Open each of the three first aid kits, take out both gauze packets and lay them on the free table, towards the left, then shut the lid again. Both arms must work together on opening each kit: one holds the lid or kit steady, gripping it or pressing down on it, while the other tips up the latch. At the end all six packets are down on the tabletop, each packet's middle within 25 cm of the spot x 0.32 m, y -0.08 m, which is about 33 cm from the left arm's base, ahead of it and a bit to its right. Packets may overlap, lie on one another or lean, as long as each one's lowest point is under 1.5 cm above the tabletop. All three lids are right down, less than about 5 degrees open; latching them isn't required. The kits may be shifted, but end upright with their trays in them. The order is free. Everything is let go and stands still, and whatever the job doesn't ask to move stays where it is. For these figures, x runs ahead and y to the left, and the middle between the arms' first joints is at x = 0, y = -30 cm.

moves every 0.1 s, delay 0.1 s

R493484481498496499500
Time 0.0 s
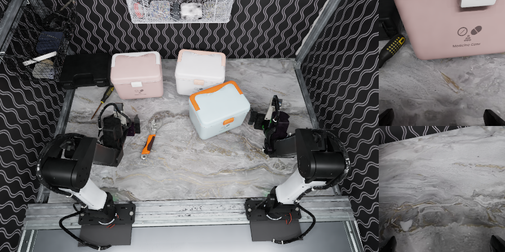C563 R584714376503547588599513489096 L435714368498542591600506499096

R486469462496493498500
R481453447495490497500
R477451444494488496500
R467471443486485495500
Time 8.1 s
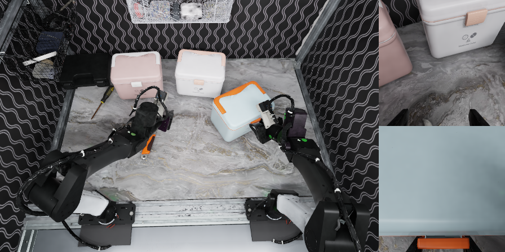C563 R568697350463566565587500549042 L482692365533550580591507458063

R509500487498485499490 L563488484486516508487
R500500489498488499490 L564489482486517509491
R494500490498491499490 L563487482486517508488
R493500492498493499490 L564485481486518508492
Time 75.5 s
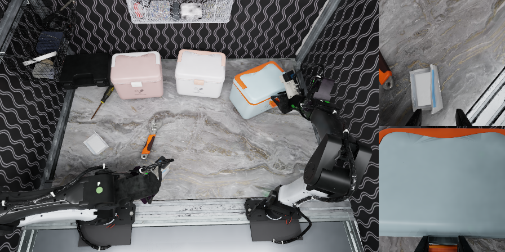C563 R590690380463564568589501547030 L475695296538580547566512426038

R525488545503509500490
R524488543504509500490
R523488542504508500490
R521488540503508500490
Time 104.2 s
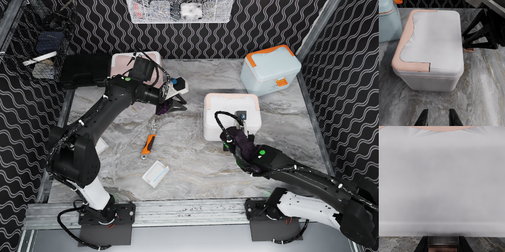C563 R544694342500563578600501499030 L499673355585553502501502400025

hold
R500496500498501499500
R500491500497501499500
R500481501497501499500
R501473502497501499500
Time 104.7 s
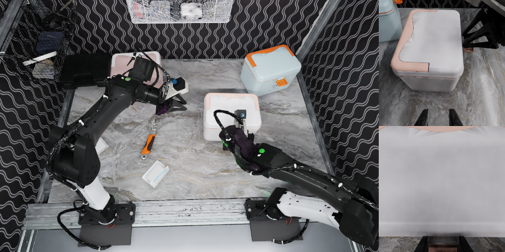C563 R544693342501564577600501498030 L499673355585553502501502400025

R502464505497500499500
R502458508496500499500
R502453515495500500500
R503452519494499500500
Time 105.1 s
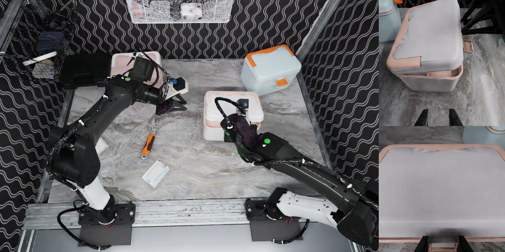C563 R544680345502565576600500497030 L499673355585553502501502400025

R503457523494499500500 L515506497499502499500
R503464525493498499500 L531513494499505498500
R502473523494498499500 L548523492500505498500
R501479521494498500500 L558537491499503499500
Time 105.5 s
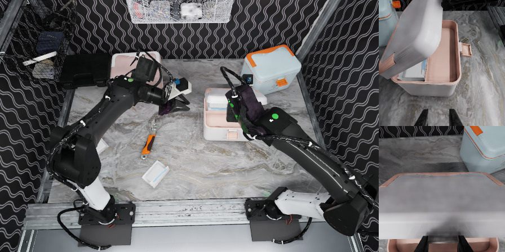C563 R544665355503568573600501496030 L504672354586552500498503400025

R501487514496498500500 L552549498
R500491511497498500500 L544554506498496502500
R500495506 L530548512500495502500
R500496504 L520542513501495502500
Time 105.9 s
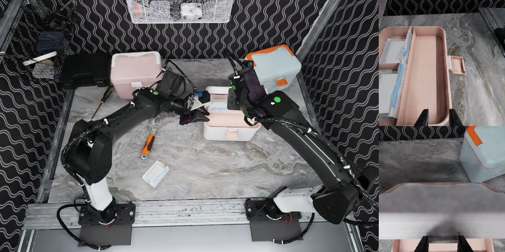C563 R544660361502571570600500497030 L521683349586551494492501400025

R500497503 L511535511501495502500
R500497503 L506531509501496502500
R500497503 L503531507500497502500
R500497503 L502531505500498502500
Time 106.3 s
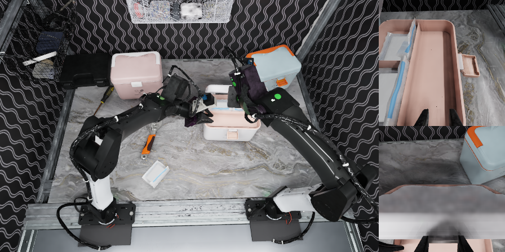C563 R544660362502571570600500497030 L525689352586550497496502400025

R500498503 L501532504499498503500
R500498502499499500500 L500531503499498503500
R500496506 L500527503499498503500
R500495509498499500500 L500523502499498503500
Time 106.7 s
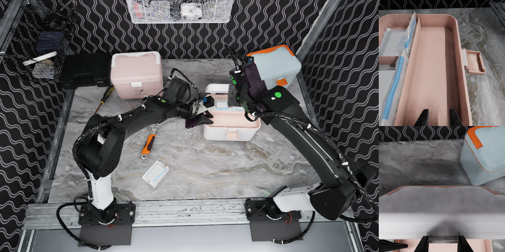C563 R544659363502572570600500497030 L525693352587549498496502400025

R500492517 L499523501499498504500
R501491523497499500500 L499523501498498504500
R501490530497499500500 L499523501498499504500
R501491534496499500500 L499523500498499504500
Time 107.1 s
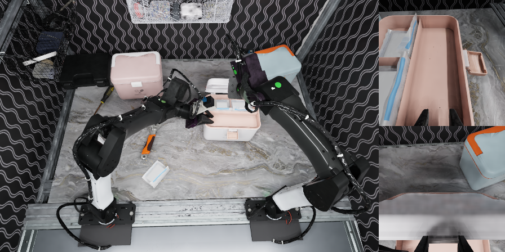C563 R545656369502573569600500497030 L525693353587549498496503400025

R501495536496499500500 L498523500498499504500
R501497538495498501500 L499523500498499504500
R501501543494498501500 L498523500498499504500
R501504548494498501500 L498523500498499504500
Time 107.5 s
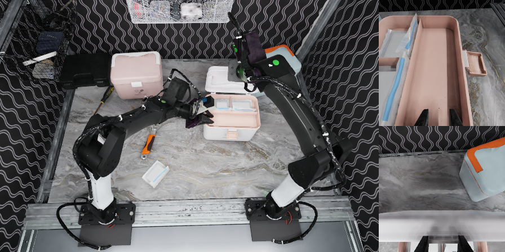C563 R545653382503574567600500496030 L525693353587549499496503400025

R500506536495498500500 L498523500498499504500
R499506521496498501500 L498523500498499504500
R498504506496497501500 L495512502498499504500
R497504502497497501500 L492500502497499505500
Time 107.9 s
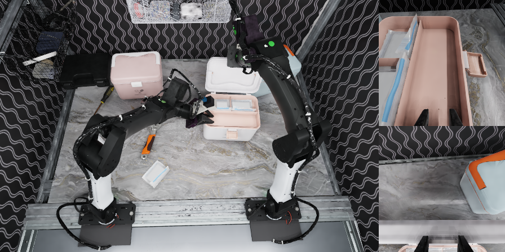C563 R546654395503576564600500495030 L526693353588548499496504400025

R497503501498497501500 L489488504497498505500
R497503500498498501500 L487477504498499504500
R497503500498498501500 L481470513
R497503500 L476465519
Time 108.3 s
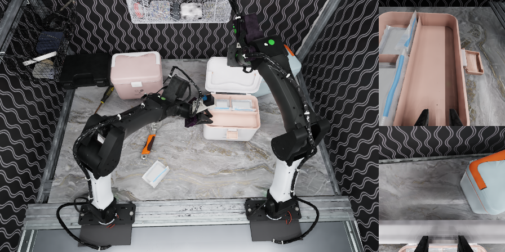C563 R546654395503577564600500495030 L524691353585552497497500400025

R497503500 L471463524502500500511
R497503500 L469465524501501499511
R497503500 L478476518500503499510
R497503500 L488490513498504500505
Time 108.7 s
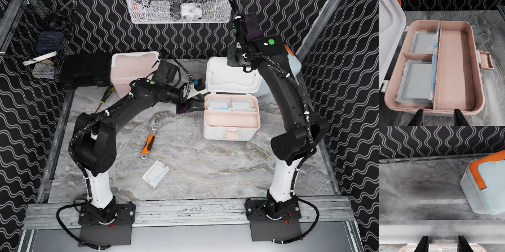C563 R546654395503577564600500495030 L515680363586552502500504400035

R497503500 L503505504497504501500
R497503500 L511511500497503501500
R498503499 L513508498498502500500
R498502499 L515504499
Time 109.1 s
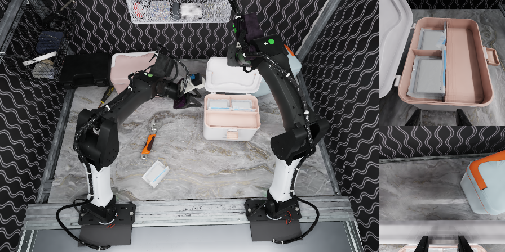C563 R546654395502577563600500496030 L514682366585553500499501400039

R499502499 L511499502
R499502499 L506497504
R499502499 L504495505
R499502499 L503495505
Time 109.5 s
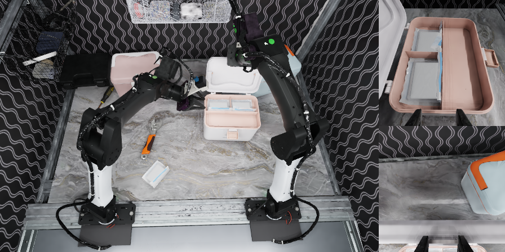C563 R546654395502577563600500497030 L517683365585553498497500400039

R499502499 L503495504
R499502499 L502495504
R499502499 L502495504
R499502499 L502495504
R499502499 L502495504
R499502499 L502495504
R499502499 L502495504
R499502499 L502495504
R499502499 L502496503
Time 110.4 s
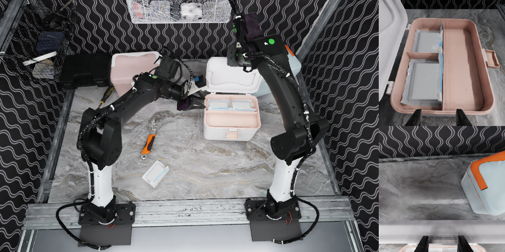C563 R546654395502577563600500497030 L517683366585552498498501400039

R499502499 L501498502
R499502499
R499502499
R499502499
R499502499
R499502499
R500502500
R500502499
R500502499
R499502499
R499502499
R499502499
R500501500 L511506499
R500500500 L521512498
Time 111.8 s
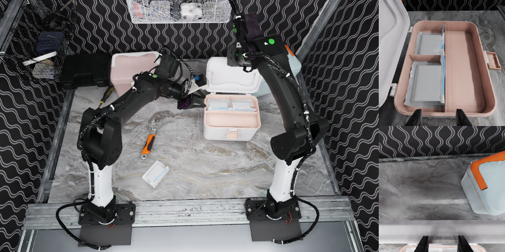C563 R546654395502577563600500497030 L517682366585552499498501400039

L528516497500501499500
L528516498
L517510501
L513506503
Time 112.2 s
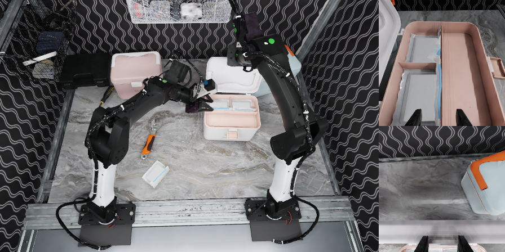C563 R546654396502578563600500497030 L526688365585552497496500400039

L512503503
L513505502
L511504500
L509504500
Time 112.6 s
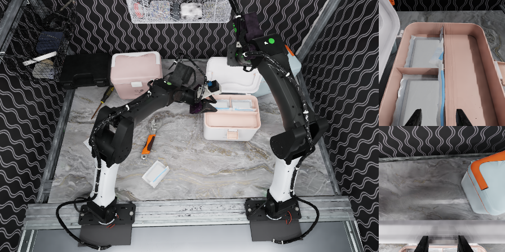C563 R546654396502578563600500497030 L529690365586552498497501400039

L508502501
L508502502
L509503501
L509504500500500500500
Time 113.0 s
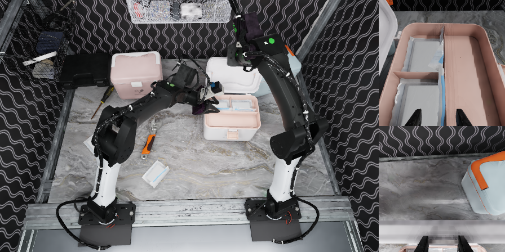C563 R545654396501578563600500497030 L532691365586552498497501400039

L507504500
L505502500
L502500500
hold
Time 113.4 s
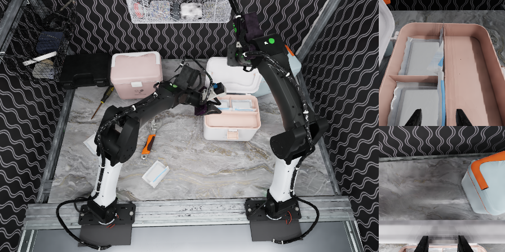C563 R545654395501578563600500497030 L534692365585552497497500400039

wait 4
L501500500
L500501500
L500501500500500500495
L500501499499500501495
L499501499499500501494
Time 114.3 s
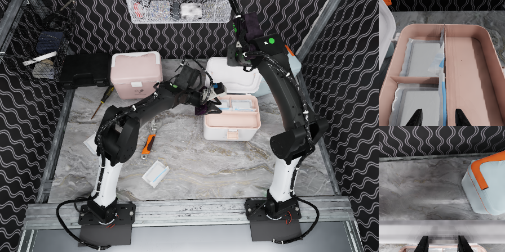C563 R545654395501578563600500497030 L534692366586552498497501400036

L499501499499500501494
L499503499499500501494
L499503499499500501494
L499503498499500501494
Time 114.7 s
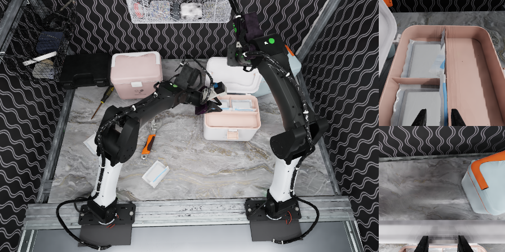C563 R545654395501578563600500497030 L534691366586551498497502400028

L499503498499500501494
L499503498499500501494
L499503498498500501494
L498503498498500501494
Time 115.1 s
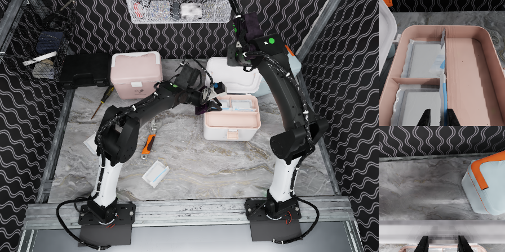C563 R545654395501578563600500497030 L534691366586552498497502400019

L499503499499500501494
L499503498499500501494
L499503498499500501495
L498503498499500501495
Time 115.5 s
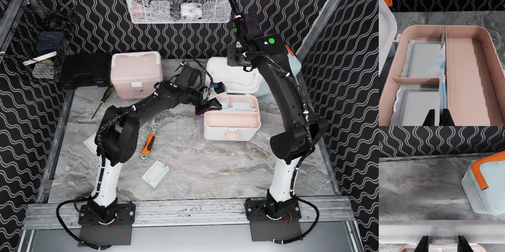C563 R545654395501578563600500497030 L534691366586552498497502400011

L498503499499500501495
L498503499499500501495
L498503498
L498503498
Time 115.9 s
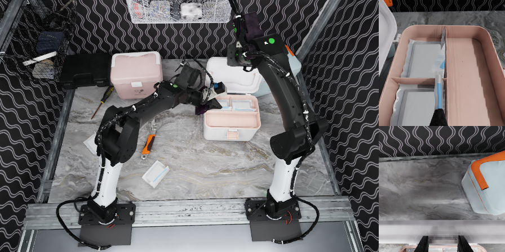C563 R545654395501578563600500497030 L534691366586552499497502400001

L498503499
L498503498
L498503498499500501507
L498503498
L498503498
L498503498
L498503499
L499503498
L498503499
L498503499
L498503499
L498503498
L499503498
L498503499
L499503499
L499503498
L499503498
L498503499
L499503499
L499503499
L499503499
L499503498
L499503499
L499503499
L498503499
L499503499
L499503499
L499490497
L499478495
L499466491505500500500
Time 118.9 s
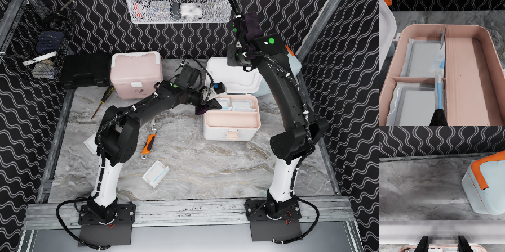C563 R545654395501578563600501497030 L534692366585552498497501400001

L500456487513500498500
L499448482518500497500
L499442479521501496500
L499444478522502496500
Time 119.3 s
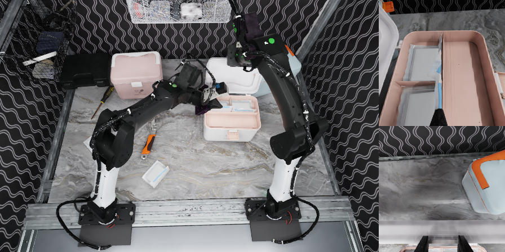C563 R545655395501578562600501497030 L534684362584554503498508400001

L499450481522501496500
L487460487517500498500
L477464491513499499500
L454470498504499501500
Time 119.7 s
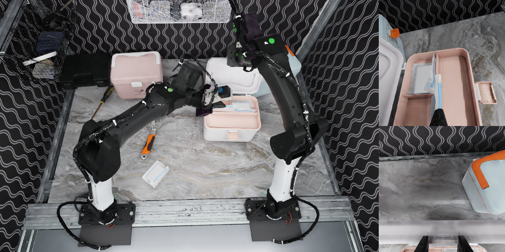C563 R545655395501578562600501497030 L533671355585552510496525403001

L435476502496498503500
L420482505490499504500
L418486500486501505500
L448487490489504502500
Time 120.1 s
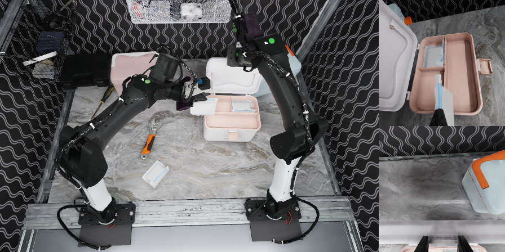C563 R545655395501578562600501497030 L513667359582556513501521402001

L476485483494506500500
L496489480497507498500
L502487484500506497500
L502484490502504496500
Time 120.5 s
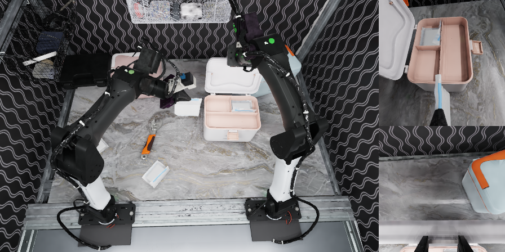C563 R545655395501578562600501497030 L503667358580560507500512401001

L502484492502503496500
L502484493502503496500
L502484493502503496500
L502484493502503496500
L502483493503503496500
L502483493503503496500
L502484494503503496500
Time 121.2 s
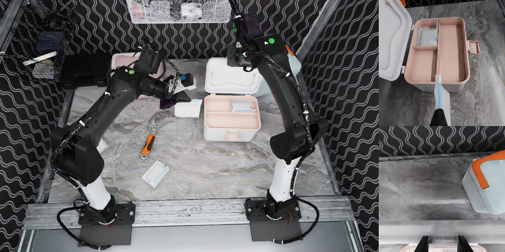C563 R545655395501578562600501497030 L503667357580560506499511401001

L501484495503502496500
L501485495503502497500
L501485495503502497500
L501485496503502497500
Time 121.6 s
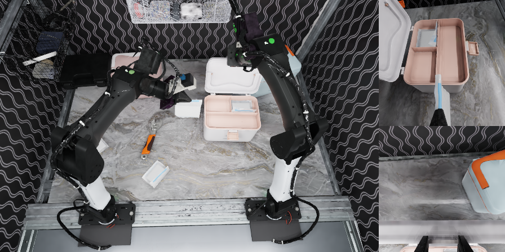C563 R545655395501578562600501497030 L503667357580559506499511401001

L501485496503502497500
L501485496503502497500
L501486496503502497500
L501487496502502497500
L501487496502502497500
L501487496502501497500
L500487496502501497500
L500488496502501497500
L501488496502501497500
L478497505505491500500
L455506514507480502500
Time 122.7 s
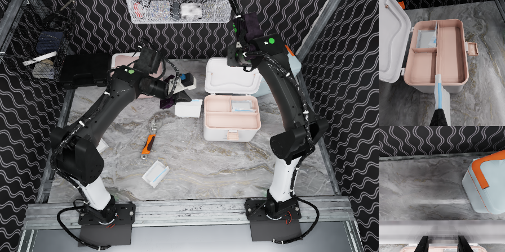C563 R545655395501578562600501497030 L503666357581559506498512401001

L435515521509471505500
L427516532511466507500
L429517537513465508500
L430519538513464508500
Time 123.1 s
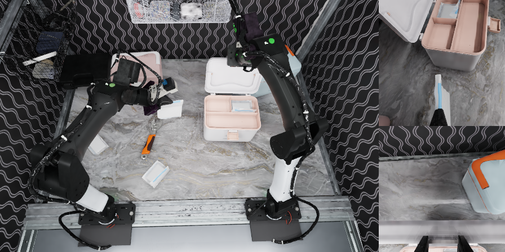C563 R545655395501578562600501497030 L484673359572563528523517404001

L428520538512464508500
L427518539513463508500
L426516539514463509500
L425515538514463509500
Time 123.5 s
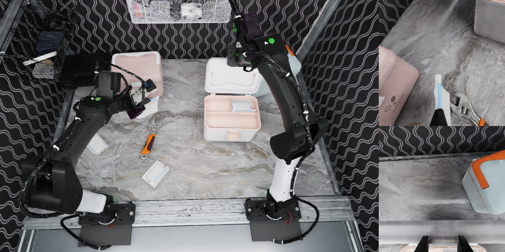C563 R545655395501578562600501497030 L462683367551567554552526419001

L429515535514463509500
L434515532515464509500
L458519521513474507500
L479524512512483506500
